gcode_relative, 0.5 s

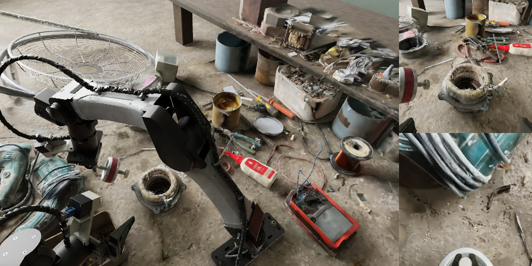R 385 22 127, 12 16 -98, 85 -53 2, 8. L 193 22 171, 45 -85 -27, -88 -47 -1, 93. Camera -117 3 702, 55 -38 -74, -57 -82 0

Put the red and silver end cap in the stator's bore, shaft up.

T1 G91 G1 X-13.4 Y-13.3 Z40.7 A9.5 B-6.5 C-1.2 S0.0
